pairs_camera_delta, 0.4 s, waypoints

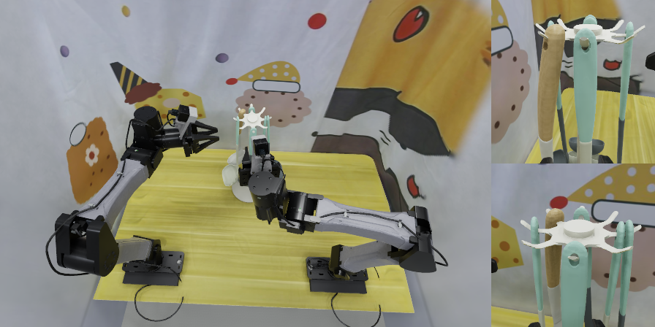R 22 -36 675, -16 -78 61, 99 -14 9, 33. L -93 -86 735, 98 -12 16, 18 83 -53, 30. Camera 926, 1 -54 -84

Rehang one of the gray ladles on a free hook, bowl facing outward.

R: position x=-3 y=-30 z=+18 rotation rx=-0.2 ry=+3.5 rz=+3.7 grip=+1 | L: position x=+0 y=+0 z=+0 grip=+1
